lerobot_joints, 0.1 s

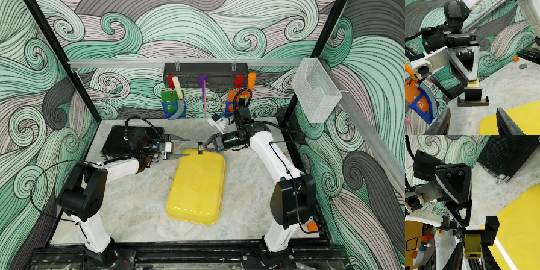R joints 14 99 91 -53 -62 -1, 343 -66 273, 1 91 -42, 54 -36 -76, 18. L joints -20 105 61 52 73 30, 348 6 263, -7 -100 6, -81 2 -59, 52. Camera -126 -55 908, 64 0 -77, -1 -100 0
{"right_j1.pos": 13.5, "right_j2.pos": 99.0, "right_j3.pos": 90.8, "right_j4.pos": -52.6, "right_j5.pos": -61.7, "right_j6.pos": -1.0, "right_grip.pos": 20, "left_j1.pos": -19.8, "left_j2.pos": 105.3, "left_j3.pos": 61.4, "left_j4.pos": 51.7, "left_j5.pos": 73.4, "left_j6.pos": 29.5, "left_grip.pos": 57}

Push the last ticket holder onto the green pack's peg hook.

{"right_j1.pos": 13.6, "right_j2.pos": 98.5, "right_j3.pos": 90.5, "right_j4.pos": -52.8, "right_j5.pos": -61.4, "right_j6.pos": -1.5, "right_grip.pos": 0, "left_j1.pos": -19.8, "left_j2.pos": 105.3, "left_j3.pos": 61.4, "left_j4.pos": 51.7, "left_j5.pos": 73.4, "left_j6.pos": 29.5, "left_grip.pos": 57}
